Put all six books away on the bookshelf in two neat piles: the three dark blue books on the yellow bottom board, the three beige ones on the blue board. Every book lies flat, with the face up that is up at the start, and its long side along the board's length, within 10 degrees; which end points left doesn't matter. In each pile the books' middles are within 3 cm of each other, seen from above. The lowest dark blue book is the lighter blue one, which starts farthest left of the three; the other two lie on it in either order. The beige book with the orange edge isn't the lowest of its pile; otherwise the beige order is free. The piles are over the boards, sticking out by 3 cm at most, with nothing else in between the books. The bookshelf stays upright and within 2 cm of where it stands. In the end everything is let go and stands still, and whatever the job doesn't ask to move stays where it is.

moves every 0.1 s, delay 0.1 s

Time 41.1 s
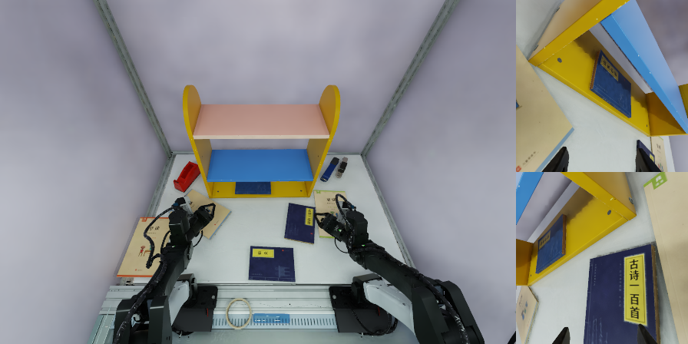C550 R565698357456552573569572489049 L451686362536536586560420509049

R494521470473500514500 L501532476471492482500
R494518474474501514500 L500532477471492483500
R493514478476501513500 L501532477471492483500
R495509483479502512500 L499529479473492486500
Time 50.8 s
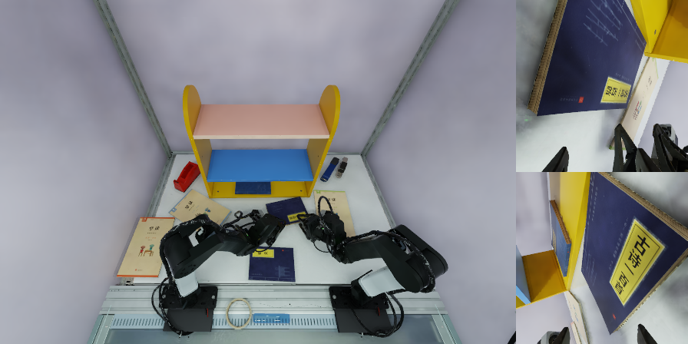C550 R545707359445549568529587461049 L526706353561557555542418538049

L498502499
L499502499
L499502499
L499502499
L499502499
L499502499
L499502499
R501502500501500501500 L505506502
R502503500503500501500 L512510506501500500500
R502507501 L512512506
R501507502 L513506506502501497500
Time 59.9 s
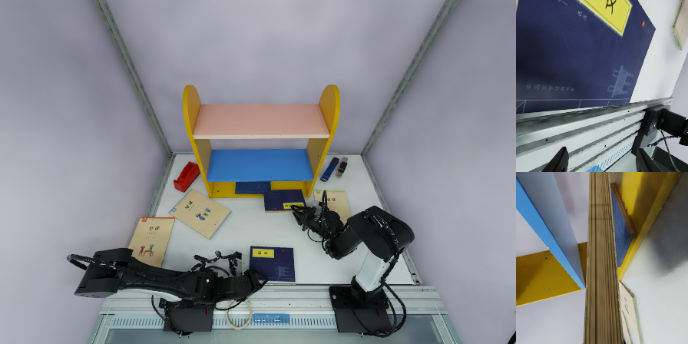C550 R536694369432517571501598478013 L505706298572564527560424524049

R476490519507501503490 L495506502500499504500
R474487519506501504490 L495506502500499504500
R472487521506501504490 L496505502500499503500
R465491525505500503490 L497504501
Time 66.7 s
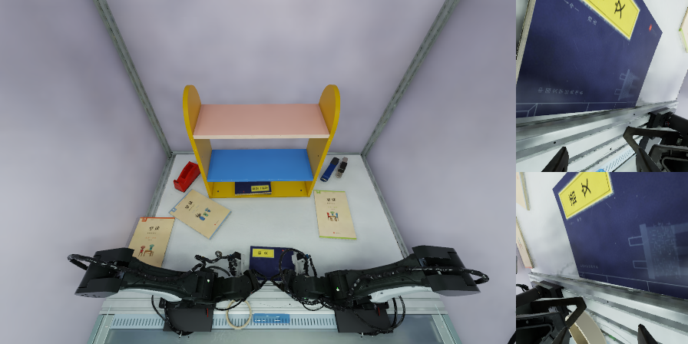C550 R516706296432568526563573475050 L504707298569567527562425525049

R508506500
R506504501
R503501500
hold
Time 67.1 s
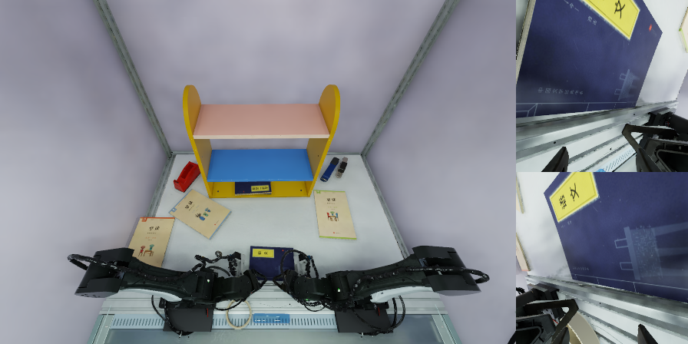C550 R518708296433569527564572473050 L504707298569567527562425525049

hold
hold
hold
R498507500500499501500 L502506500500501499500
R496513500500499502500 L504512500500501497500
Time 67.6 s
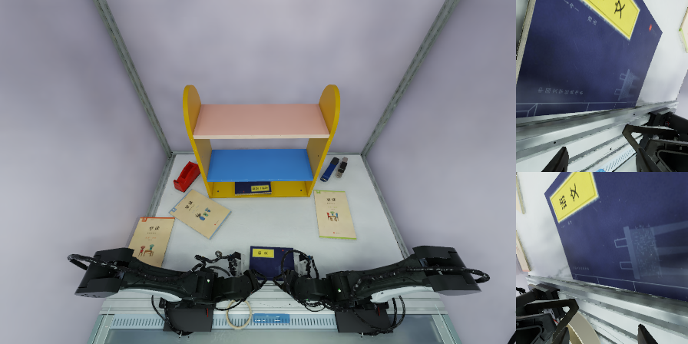C550 R519708296433569527563573473050 L504707298570566527562425525049

R496516500 L503515500
R495512500 L498518500500501500500
R492506500500499504500 L497516500
R493508500500498502500 L499513500
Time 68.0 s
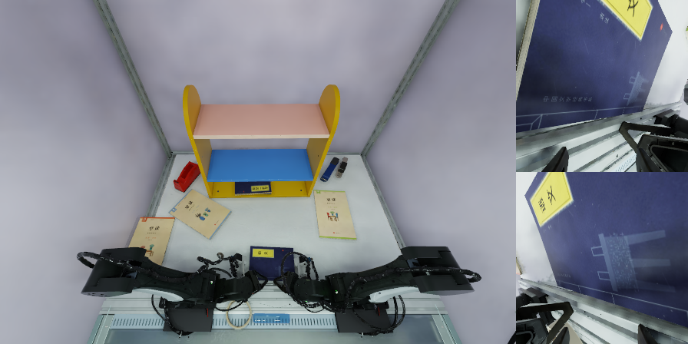C550 R519713296433569527564572473050 L505711298570566527561425525049

R497510504 L496515505
R501512508 L495513510500502501500
R505512514499500498500 L494510514500499501500
R506513516500501497500 L493510514499498503500
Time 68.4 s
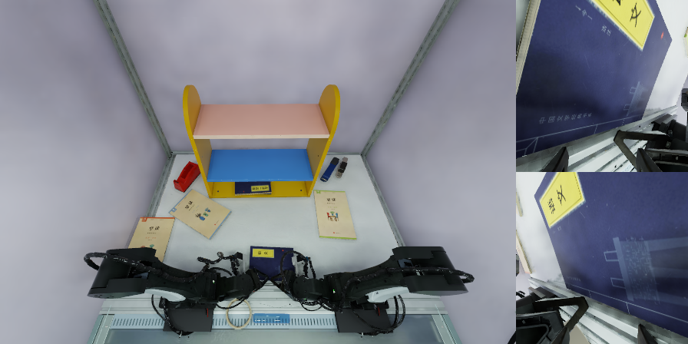C550 R517713298430566528560575473050 L505713301570565529559424526049

R506511521501505498500 L496506519500494501500
R502505525502508501500 L497503525501490500500
R501503534503512504500 L500501532501487499500
R502502541504514505500 L501498539502485498500
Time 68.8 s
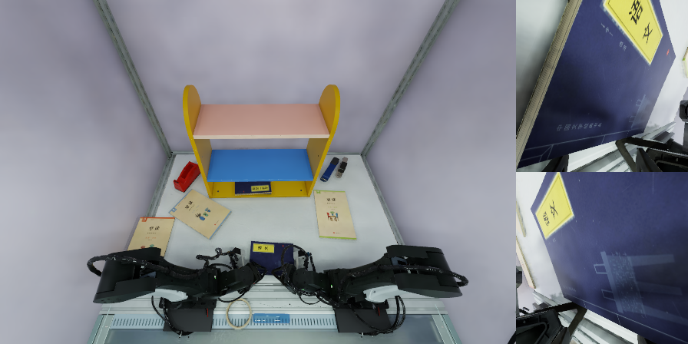C550 R518715306432565534557576468050 L504715308567566535558425531049

R503501544506515506500 L501498541502486497500
R504501544507514505500 L501498539502489496500
R502500545507512506500 L502496540503494495500
R501500546507510506500 L503496540504498494500
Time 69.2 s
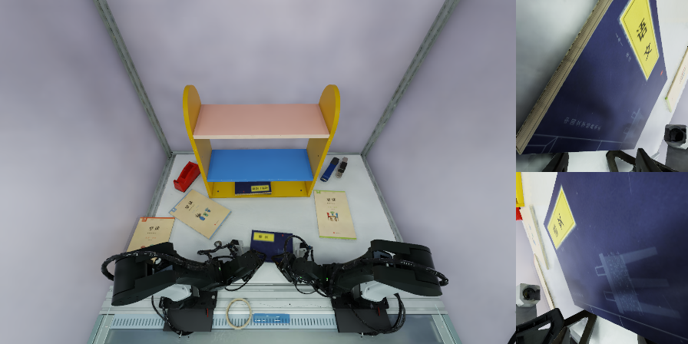C550 R517714319433558547545582463050 L504714322561564547550423540049

R501500547507507505500 L503497540505501494500
R499500546506504503500 L504497538506504495500
R497501531504501501500 L504498523504506497500
R497503529503499500500 L503499523503507498500
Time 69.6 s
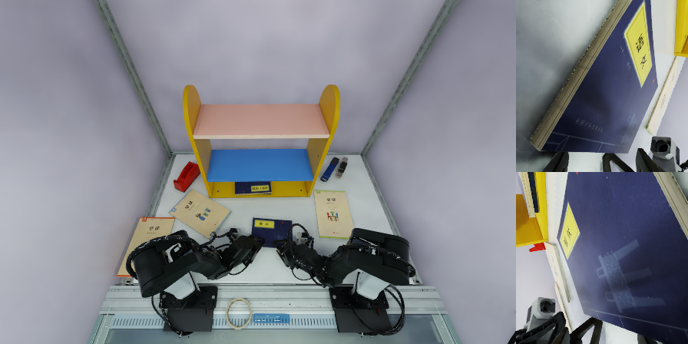C550 R519714334437551559534586463050 L503714337560559554543419540049

R497504532502498499500 L502500526502507498500
R499506541 L500502536501505499500
R500509544500498497500 L500505536500505500500
R498509527500496497500 L501505520499507501500
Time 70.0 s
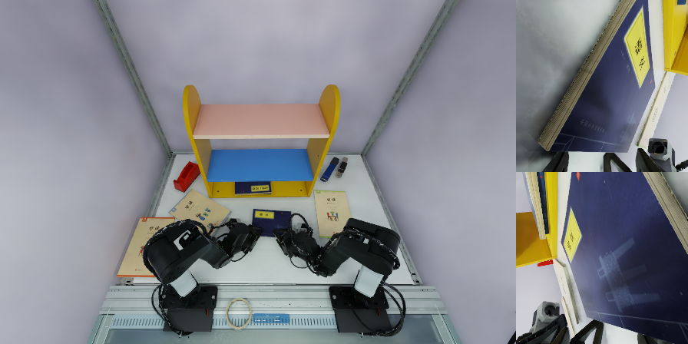C550 R520714347438548562532588463050 L502714349561557556541418539049

R498509525499496497500 L501505519499507501500
R499510528498497497500 L500506521498506501500
R500509533498498497500 L500507526498504501500
R501509533499499497500 L500506525498504501500
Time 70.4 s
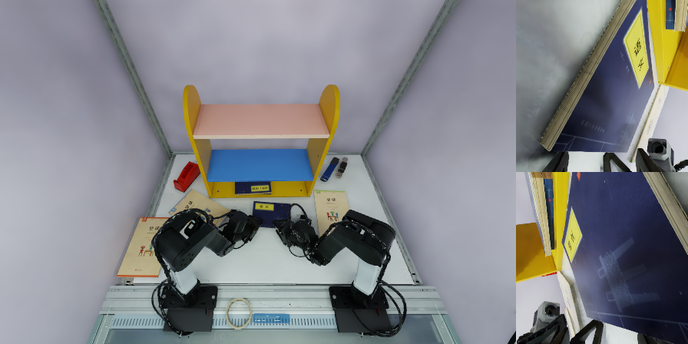C550 R520714357439548563531588463050 L502714359561556556541417539049

R500509522499498497500 L501506515498504501500
R499509515499498498500 L500506508498504501500
R499506509499497498500 L496507506
R499503506500498498500 L492507508
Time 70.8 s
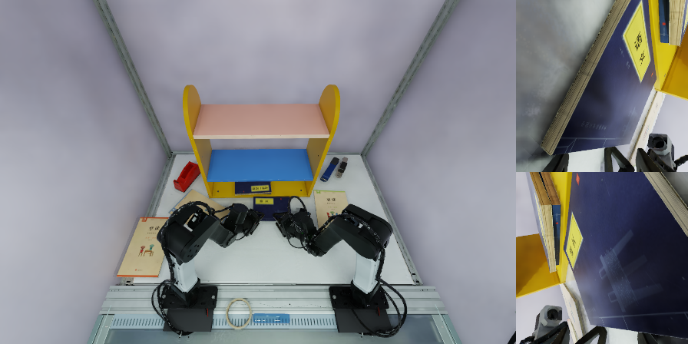C550 R520714365440548564530588463050 L504714365563556553541417539049

R499502502 L490506512
R499501499 L488505516501499503500
R498499499501498499507 L487500522502498504500
R498497499501498499507 L486495528504496504500
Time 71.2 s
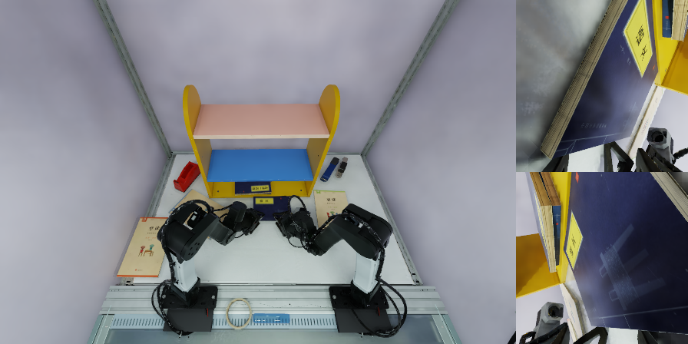C550 R520714365440548564531588463051 L504714365567556548541418539049

R499498500 L487487531506495504500
L488479535508493504500
L490472538510492504500
L493466540512492503500
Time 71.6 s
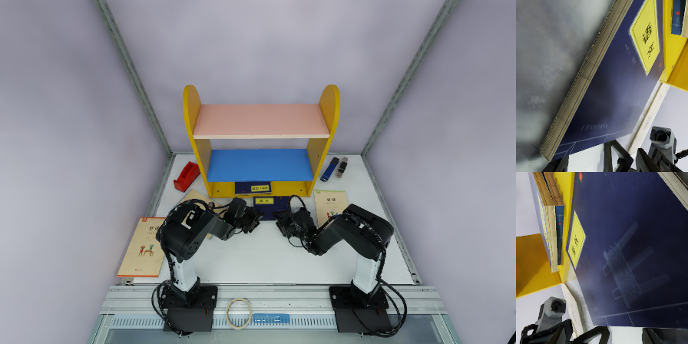C550 R520713365440548564530588463056 L504714365568560542543421544049

R499499502 L493457541515492502500
R499500505 L494449541517492501500
R499502509499499499500 L493443540519492500500
R498503512 L493441540520492499500
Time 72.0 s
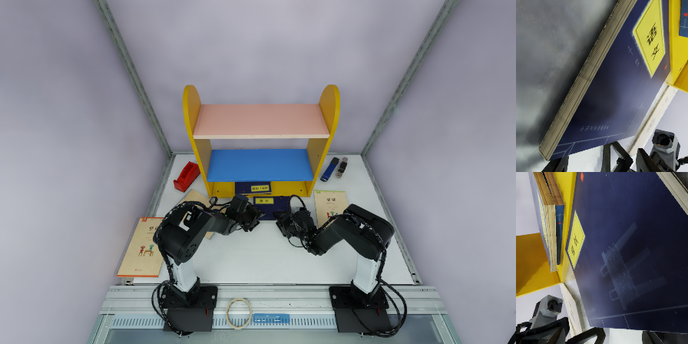C550 R520713365440548564532588464056 L505713366566565538546425548049

R499502516 L493444540521492498500
R498500518 L493449540521492498500
R497501514 L493455539520492498500
R496502509500498499500 L493460539520493498500
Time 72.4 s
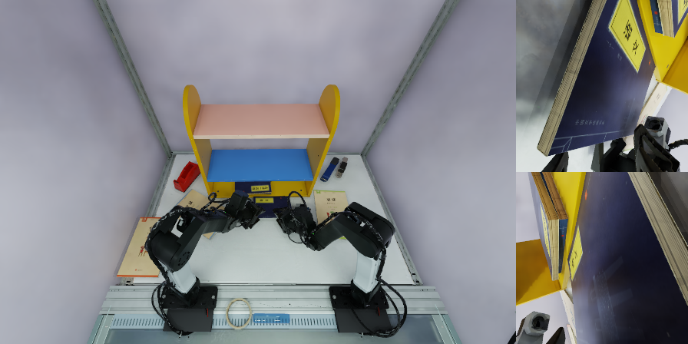C550 R520713370441549564532587463056 L505707366566565539546425548049

R497503505 L493475531519493499500
R497503503 L493489523518493500500
R496501504 L492497519517493501500
R496500504 L492503511516493501500
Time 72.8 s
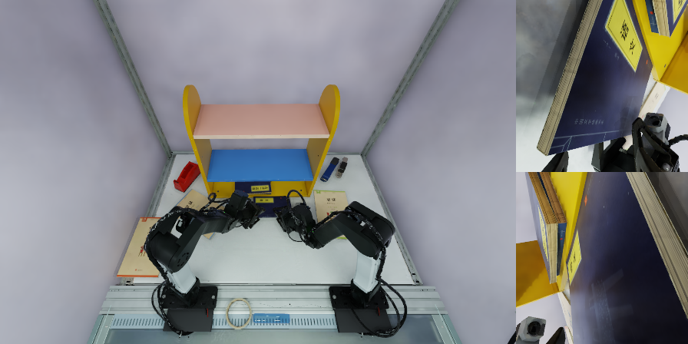C550 R521713370442551564534586462056 L505707366566564540545424546049

R496500504 L492506505514493501500
R497500503 L492505503512494501500
R497500503 L493501498508495501500
R497500503 L494499493506496501500
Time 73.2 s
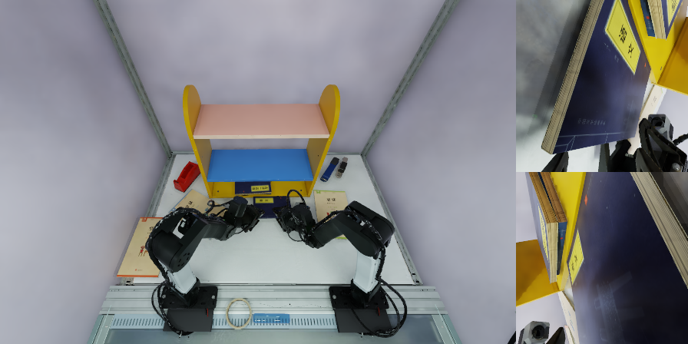C550 R520713371441550563534586462056 L504709365564560548544420540049

R499500503 L495497490504496500500
R500500502 L497494488503498499500
L500492488502499498500
L501493488
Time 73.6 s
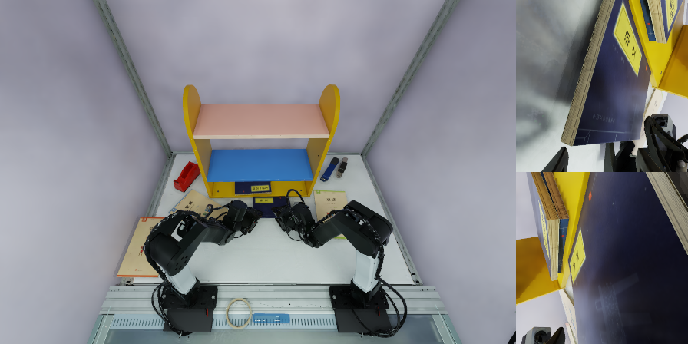C550 R519713371440550562533587463056 L502709364561559553544419539049

L500496486
L500497485
L499498486
L499499489
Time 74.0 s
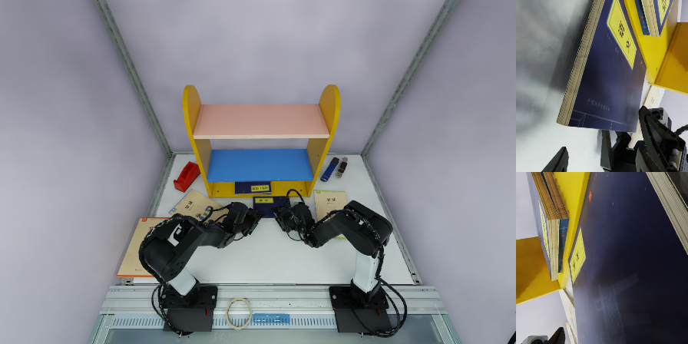C550 R519713371440550562533587463056 L503707361561558554544418538049

L498501491
L498502492
L498502492
L500500494
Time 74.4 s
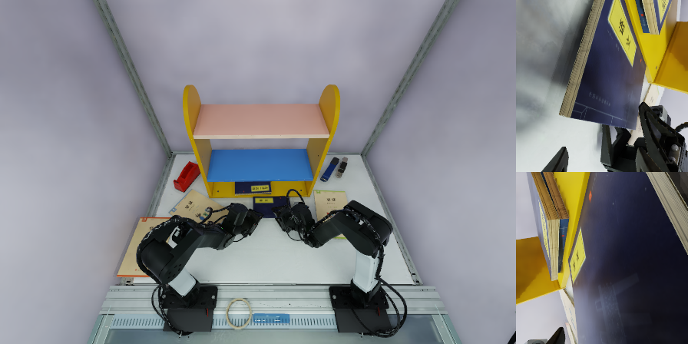C550 R519713371440550562533587463056 L502707360561558554543418538049

L501499497
L501499498
hold
hold
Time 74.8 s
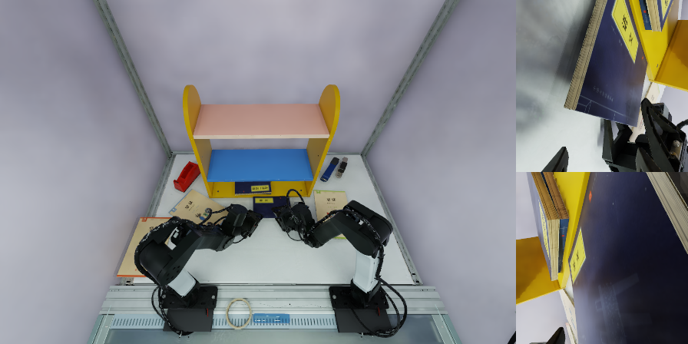C550 R519713371440550562533587463056 L502707359562558553543418539049

hold
hold
R502495498501501509468 L490499498500499500500
R503489495501503517468 L479499496499497501500
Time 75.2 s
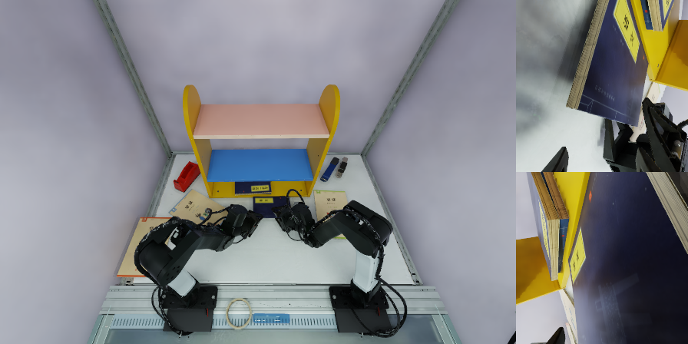C550 R519714371440550562533587463049 L502707359562558553543419539049

R503483494502503523460 L466498497499496500500
R504482494502503523471 L458498501498497500500
R505495491499501517485 L455501504497499501500
R507506486494501514490 L457503505497501502500
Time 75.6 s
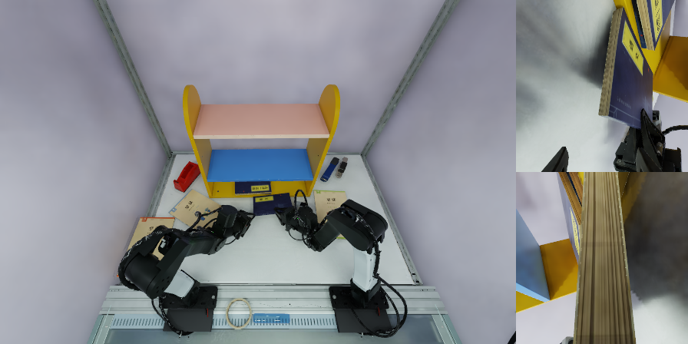C550 R520708372434533568512593467011 L491704359559556558539417541049

R505503487494500512490 L462504504497503502500
R503500486496500508490 L463504505498503502500
R501497484497499505490 L465502507499503501500
R499494483498499503490 L465499510500503500500
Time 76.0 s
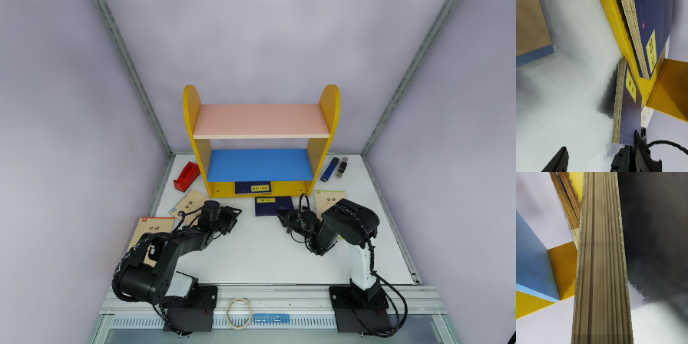C550 R522709371433529569503593464011 L477704364556557560537418544049

R498494485 L477498508500504500500
R497490486500498503490 L477497510500504500500
R496485486502498503490 L473500512499504500500
R495481486503498504490 L463503514498502500500
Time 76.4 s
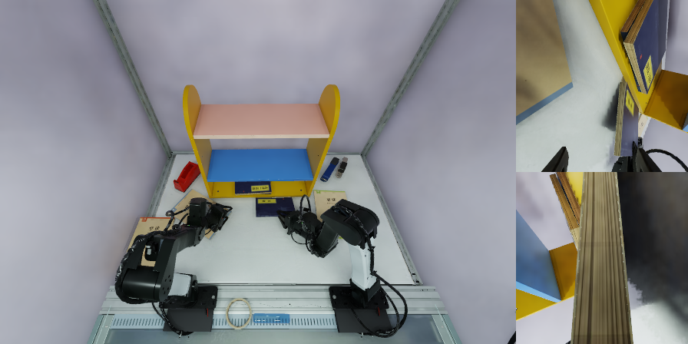C550 R523709370434529569502593463011 L467703367555556562535417544049

R495480488504497504490 L473504510498502500500
R495477487505497505490 L476503508498503500500
R494474486506497505490 L473502510499503499500
R494470484507497505490 L463502515499501499500
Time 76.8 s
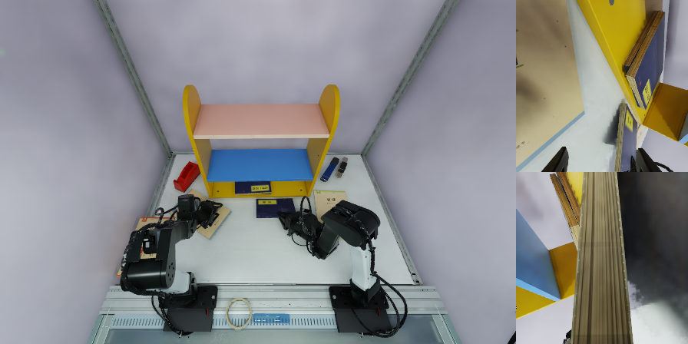C550 R523709368434529570502593463011 L456703371553557563534418546049

R493470487507497505490 L472502512
R494465488509497506490 L474502510499502499500
R495462488511497505490 L472503511499502499500
R495460485511497505490 L463503514499500498500
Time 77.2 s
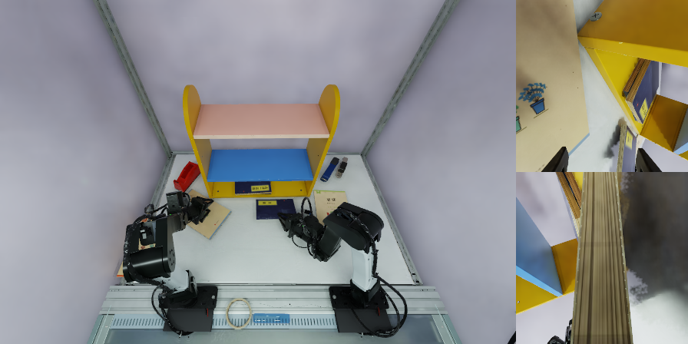C550 R523707366434528570502594465011 L445703376551557565533418547049

R494462487511497505490 L472503511
R494461489511497505490 L474503510499502498500
R494462491511497504490 L472504511498502498500
R495460490512496504490 L462505514498500498500
